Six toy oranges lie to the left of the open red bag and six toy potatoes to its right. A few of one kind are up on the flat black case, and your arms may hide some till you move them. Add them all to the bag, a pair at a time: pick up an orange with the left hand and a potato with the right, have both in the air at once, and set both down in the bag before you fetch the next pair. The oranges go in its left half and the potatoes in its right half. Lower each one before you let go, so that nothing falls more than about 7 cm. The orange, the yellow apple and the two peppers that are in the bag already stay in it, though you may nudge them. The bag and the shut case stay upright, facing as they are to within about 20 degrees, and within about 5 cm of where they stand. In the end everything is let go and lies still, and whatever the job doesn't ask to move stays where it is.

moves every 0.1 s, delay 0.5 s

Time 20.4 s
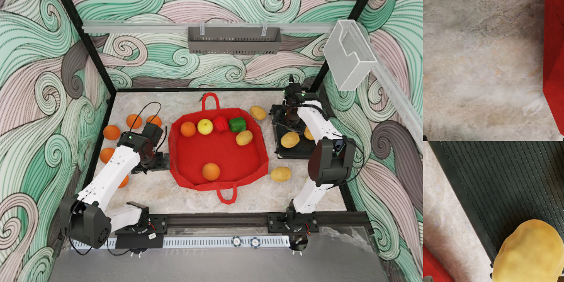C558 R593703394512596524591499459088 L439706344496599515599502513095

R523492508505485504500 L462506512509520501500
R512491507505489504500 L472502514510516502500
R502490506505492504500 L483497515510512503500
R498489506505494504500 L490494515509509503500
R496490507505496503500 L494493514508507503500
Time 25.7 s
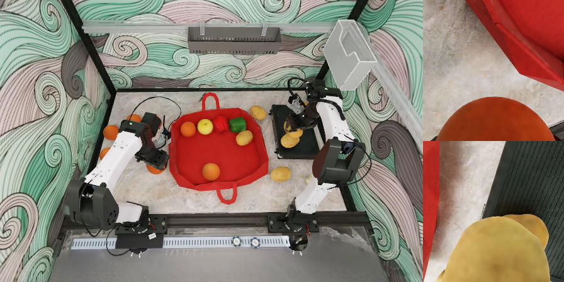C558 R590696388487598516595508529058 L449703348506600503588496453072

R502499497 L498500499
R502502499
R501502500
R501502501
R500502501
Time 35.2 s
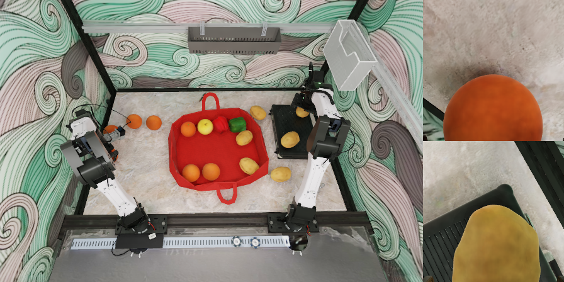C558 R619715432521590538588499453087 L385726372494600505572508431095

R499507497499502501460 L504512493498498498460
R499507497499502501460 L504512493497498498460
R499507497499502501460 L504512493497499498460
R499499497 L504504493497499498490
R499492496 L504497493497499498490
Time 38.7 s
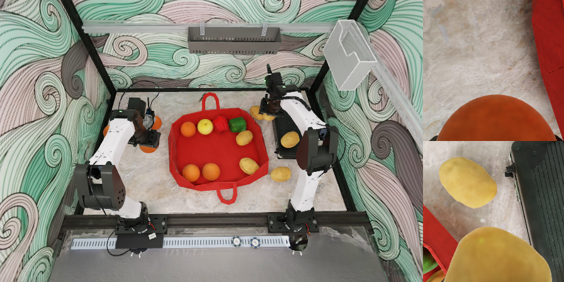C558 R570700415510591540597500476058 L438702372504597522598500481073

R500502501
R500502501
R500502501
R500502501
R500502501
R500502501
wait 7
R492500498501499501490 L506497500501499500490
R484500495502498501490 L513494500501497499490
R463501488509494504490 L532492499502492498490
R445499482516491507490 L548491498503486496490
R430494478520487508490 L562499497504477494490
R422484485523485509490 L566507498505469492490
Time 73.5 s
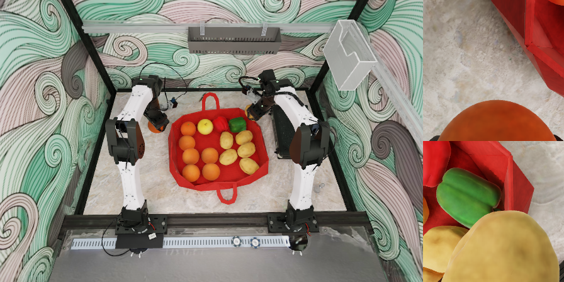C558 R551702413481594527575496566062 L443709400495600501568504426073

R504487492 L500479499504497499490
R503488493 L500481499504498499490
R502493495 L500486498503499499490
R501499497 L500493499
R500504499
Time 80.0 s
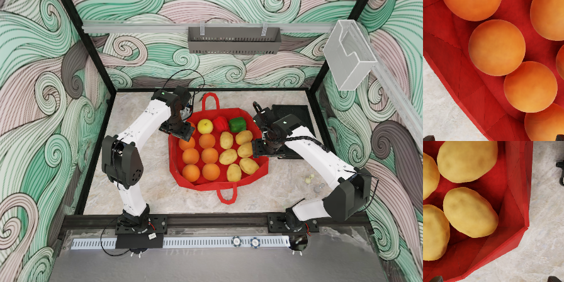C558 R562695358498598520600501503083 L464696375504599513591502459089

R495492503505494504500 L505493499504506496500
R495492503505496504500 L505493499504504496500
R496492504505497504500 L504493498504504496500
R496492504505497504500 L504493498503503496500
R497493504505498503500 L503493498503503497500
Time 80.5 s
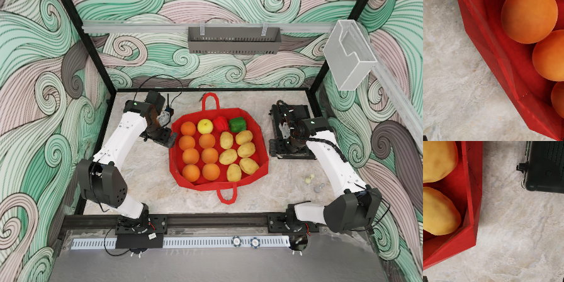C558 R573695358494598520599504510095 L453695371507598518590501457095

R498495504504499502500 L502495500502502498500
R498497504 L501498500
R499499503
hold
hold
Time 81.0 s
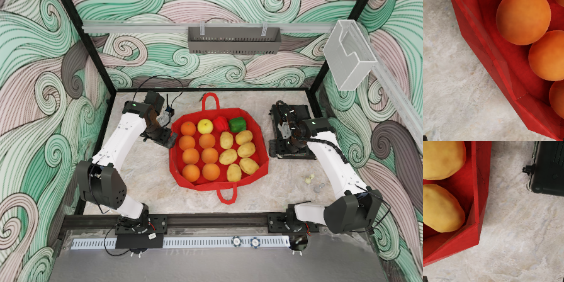C558 R572694358491597522599506513095 L454694370510597520589500454095

hold
hold
hold
hold
hold
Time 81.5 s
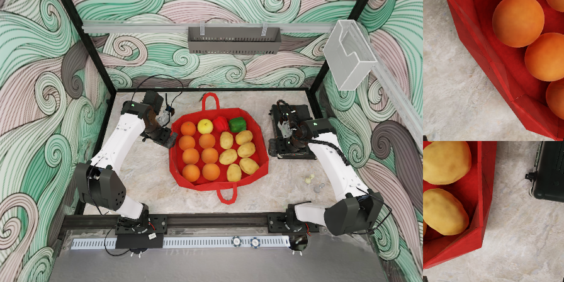C558 R572693359490596525599507514095 L455693370512597521588500453095

hold
hold
hold
hold
hold
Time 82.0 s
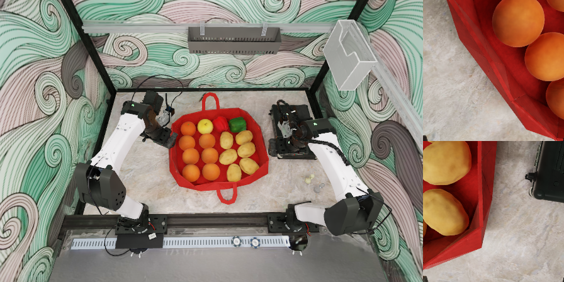C558 R572693359490596525599507514095 L455693370512597521588500453095

hold
hold
hold
hold
hold
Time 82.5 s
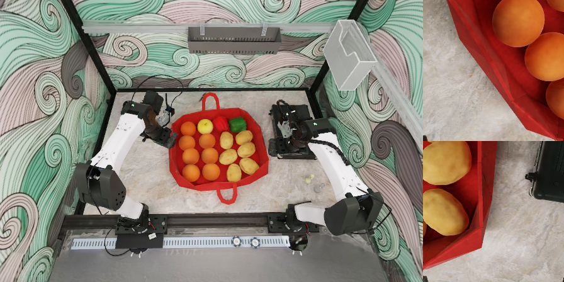C558 R572693359490596525599507514095 L455693370512597521588500453095

done
